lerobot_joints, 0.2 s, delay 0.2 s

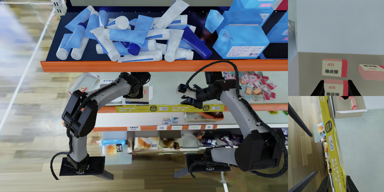R joints 5 77 62 -57 -35 -70, 268 -189 109, 19 60 -78, 98 -20 9, 27. L joints -41 113 88 -50 -15 -38, 354 61 24, 35 4 -94, -1 -100 -4, 35. Camera -111 25 824, 49 -3 -87, -3 -100 1
{"right_j1.pos": 4.6, "right_j2.pos": 77.4, "right_j3.pos": 61.9, "right_j4.pos": -57.4, "right_j5.pos": -35.4, "right_j6.pos": -69.9, "right_grip.pos": 29, "left_j1.pos": -41.0, "left_j2.pos": 113.4, "left_j3.pos": 88.0, "left_j4.pos": -50.2, "left_j5.pos": -14.9, "left_j6.pos": -37.8, "left_grip.pos": 37}

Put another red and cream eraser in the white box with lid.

{"right_j1.pos": 4.6, "right_j2.pos": 77.4, "right_j3.pos": 61.9, "right_j4.pos": -57.4, "right_j5.pos": -35.4, "right_j6.pos": -69.9, "right_grip.pos": 29, "left_j1.pos": -41.0, "left_j2.pos": 114.4, "left_j3.pos": 89.9, "left_j4.pos": -51.0, "left_j5.pos": -16.1, "left_j6.pos": -38.8, "left_grip.pos": 12}
